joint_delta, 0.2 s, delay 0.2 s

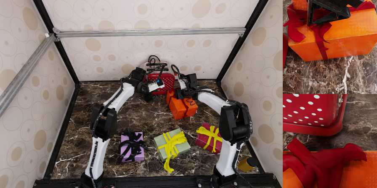R joints 12 113 87 -25 0 0, 513 -197 118, 61 13 -78, 21 -98 0, 55. L joints -26 129 119 -45 40 47, 453 -34 175, 12 -77 -63, -99 -11 -6, 70. Camera -121 77 877, 64 -2 -77, -3 -100 0

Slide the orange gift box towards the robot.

R558493472472569610531 L500500500500500500499
